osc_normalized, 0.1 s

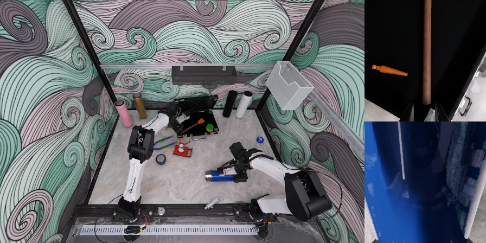R 181 -241 33, 0 1 -100, 100 2 0, 65. L 498 69 67, 29 -39 -87, -81 -59 0, 24. Camera -131 56 876, 65 0 -76, 0 -100 -1

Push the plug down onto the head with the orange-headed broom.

[0.000, 0.000, 0.000, 0.000, 0.000, 0.000, -0.01, 0.000, 0.000, 0.000, 0.000, 0.000, 0.000, 0.52]
